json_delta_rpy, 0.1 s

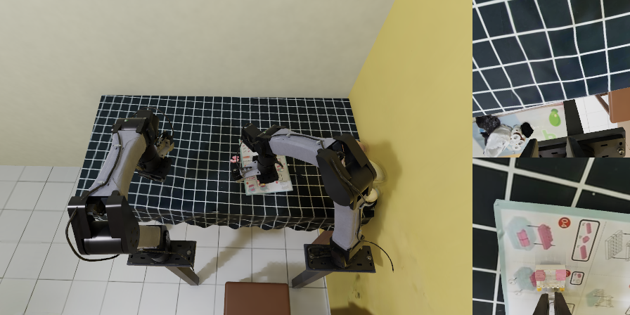R 260 -48 29, 0 -1 -100, 97 25 0, 6. L 201 293 137, -1 0 -100, -25 -97 0, 25. Camera -174 30 879, 52 2 -85, 3 -100 -1

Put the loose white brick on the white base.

{"right": {"position": {"x": 0.0, "y": -0.1, "z": -2.9}, "grip": 0.05}}
